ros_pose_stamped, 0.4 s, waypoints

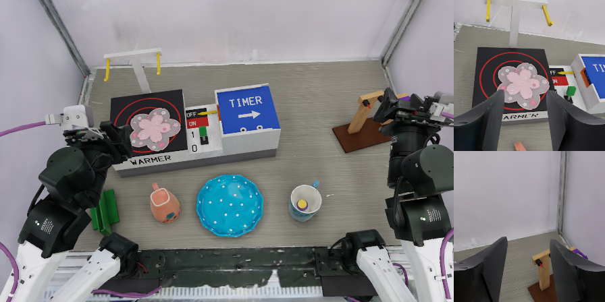R 234 -334 418, 94 -23 26, -21 -97 -9, 46. L 221 268 347, 100 -2 -9, -1 -99 17, 46. Camera -193 7 938, 51 2 -86, -1 -100 -3
right_pose: {position: {x: 0.2341, y: -0.3342, z: 0.4185}, orientation: {x: 0.599, y: -0.102, z: 0.792, w: 0.057}}
right_gripper: {position: 0.0457}
left_pose: {position: {x: 0.2206, y: 0.2685, z: 0.3471}, orientation: {x: 0.735, y: 0.054, z: 0.673, w: 0.063}}
left_gripper: {position: 0.0458}

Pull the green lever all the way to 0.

right_pose: {position: {x: 0.2896, y: -0.3092, z: 0.4243}, orientation: {x: 0.604, y: 0.000, z: 0.792, w: 0.086}}
right_gripper: {position: 0.0245}
left_pose: {position: {x: 0.2580, y: 0.2354, z: 0.3154}, orientation: {x: 0.794, y: 0.045, z: 0.603, w: 0.051}}
left_gripper: {position: 0.0000}
